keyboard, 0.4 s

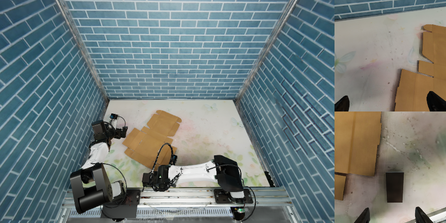R 22 823 223, 13 90 41, 94 2 -34, 54. L -297 741 486, 17 55 82, 98 -1 -19, 92. Camera 888, 1 77 64, 100 -1 0

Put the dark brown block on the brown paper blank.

R> a1 f23 w6 x1
